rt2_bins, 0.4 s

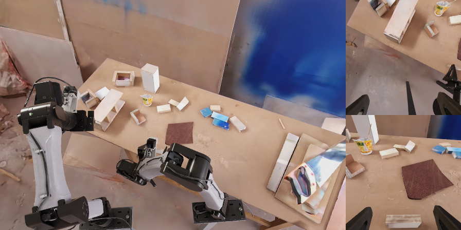R 277 14 81, 89 -34 -31, -35 -94 2, 83. L 273 271 324, 48 0 -88, -1 -100 -1, 92. Camera -151 -45 959, 56 -2 -83, -6 -100 -1

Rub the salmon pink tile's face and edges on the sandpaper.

0 126 128 112 128 129 128 22 128 128 128 128 128 128 0
